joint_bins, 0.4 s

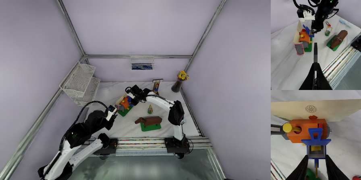R joints 48 116 105 -51 -2 -3, 333 69 156, 28 36 -89, 78 -63 -1, 41. L joints -41 31 60 -69 -2 -1, 128 203 281, 61 -48 -64, -62 -78 -1, 6. Camera -125 63 892, 63 -2 -77, -1 -100 1

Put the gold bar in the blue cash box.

126 139 162 107 127 178 112 128 128 128 128 128 128 0
